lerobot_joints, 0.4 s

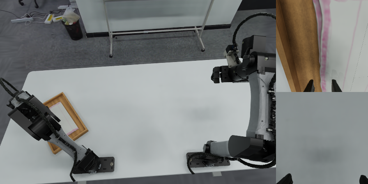R joints -13 76 98 -84 -5 -11, 273 -328 318, 47 -2 -88, -2 -100 1, 93. L joints 49 113 79 -57 0 13, 231 549 44, -1 -1 -100, 59 -81 0, 26. Camera -150 46 891, 54 0 -84, -5 -100 -3
{"right_j1.pos": -13.1, "right_j2.pos": 76.4, "right_j3.pos": 98.5, "right_j4.pos": -84.0, "right_j5.pos": -5.3, "right_j6.pos": -10.6, "right_grip.pos": 100, "left_j1.pos": 49.4, "left_j2.pos": 112.5, "left_j3.pos": 78.9, "left_j4.pos": -57.2, "left_j5.pos": -0.1, "left_j6.pos": 13.1, "left_grip.pos": 28}

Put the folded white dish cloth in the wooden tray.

{"right_j1.pos": -13.1, "right_j2.pos": 76.4, "right_j3.pos": 98.5, "right_j4.pos": -84.0, "right_j5.pos": -5.3, "right_j6.pos": -10.6, "right_grip.pos": 100, "left_j1.pos": 46.4, "left_j2.pos": 108.1, "left_j3.pos": 93.4, "left_j4.pos": -75.9, "left_j5.pos": -0.1, "left_j6.pos": 10.0, "left_grip.pos": 67}
